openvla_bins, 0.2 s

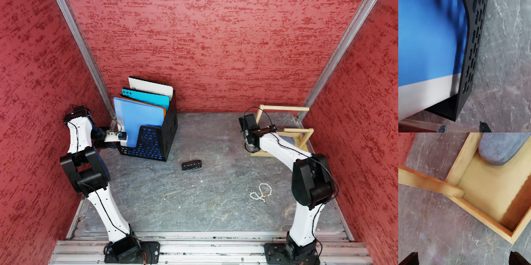R 265 31 973, 25 3 97, 46 88 -15, 79. L -407 54 931, 24 39 89, 0 92 -40, 28. Camera 895, 2 -63 -78

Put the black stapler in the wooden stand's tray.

110 126 127 128 114 102 199 128 128 128 128 128 128 76
